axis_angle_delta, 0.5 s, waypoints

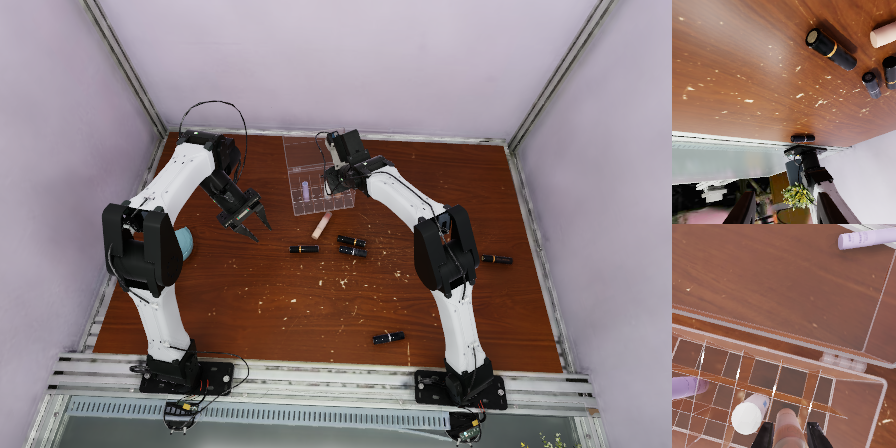R 515 -12 95, 55 29 -78, 46 -89 0, 19. L 301 159 153, -32 -54 -78, 69 -70 21, 37. Camera -107 -17 898, 51 0 -86, 4 -100 2

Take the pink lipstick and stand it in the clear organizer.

right position: 0.0 0.2 0.2; rotation: 0.55 -0.83 0.00 2.0; gripper: 1.4
left position: 0.0 0.0 0.0; rotation: 0.15 0.99 0.00 0.1; gripper: 3.7
